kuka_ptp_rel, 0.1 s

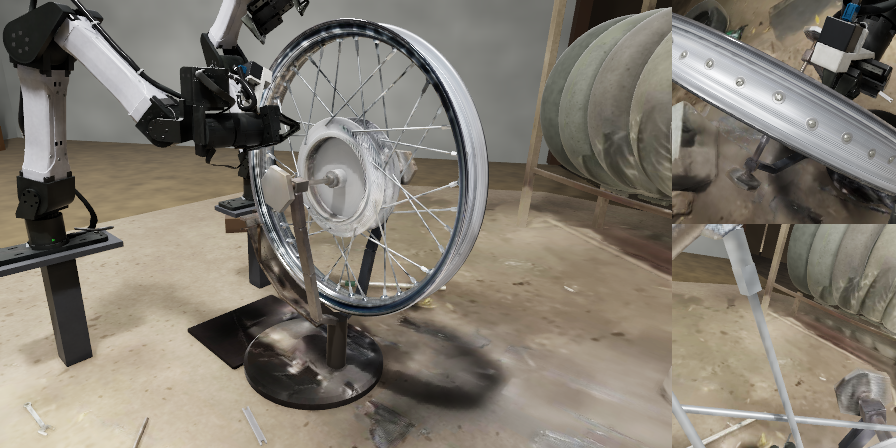R joints 32 100 56 42 -54 -17, 314 109 494, 6 100 -2, 96 -5 28, 0. L joints -2 63 111 -86 23 59, 196 179 684, 72 -41 -56, -69 -46 -55, 92. Camera 947 -460 593, -64 70 -33, 73 68 3

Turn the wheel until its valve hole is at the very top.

R: PTP_REL {A1 0.16, A2 0.41, A3 -1.18, A4 1.62, A5 0.10, A6 -2.22}
